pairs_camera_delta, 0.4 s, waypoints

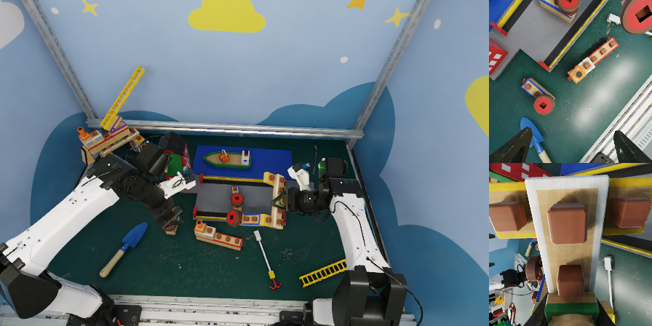R 103 126 795, -73 20 65, 68 30 67, 31. L -202 134 751, 30 49 82, 60 58 -56, 81. Camera 901, 3 -62 -78

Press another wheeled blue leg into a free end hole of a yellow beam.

R: position x=+42 y=+28 z=-11 rotation rx=+1.7 ry=-9.6 rz=+20.7 grip=-31 | L: position x=-26 y=+14 z=+36 rotation rx=-4.5 ry=-17.5 rz=-10.9 grip=+1
